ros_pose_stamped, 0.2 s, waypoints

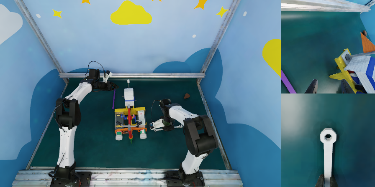R 287 -232 14, 0 0 -100, 99 15 0, 8. L 571 116 114, 35 -76 -55, -45 -65 61, 35. Camera -99 -61 871, 63 -1 -78, -1 -100 0
right_pose: {position: {x: 0.2868, y: -0.2322, z: 0.0139}, orientation: {x: 0.651, y: 0.759, z: 0.003, w: 0.000}}
right_gripper: {position: 0.0080}
left_pose: {position: {x: 0.5709, y: 0.1161, z: 0.1145}, orientation: {x: 0.868, y: -0.140, z: 0.263, w: 0.396}}
left_gripper: {position: 0.0345}

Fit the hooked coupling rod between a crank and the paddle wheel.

right_pose: {position: {x: 0.2860, y: -0.2307, z: 0.0209}, orientation: {x: 0.658, y: 0.753, z: 0.002, w: -0.003}}
right_gripper: {position: 0.0000}
left_pose: {position: {x: 0.5704, y: 0.1107, z: 0.1285}, orientation: {x: 0.861, y: -0.133, z: 0.276, w: 0.407}}
left_gripper: {position: 0.0336}
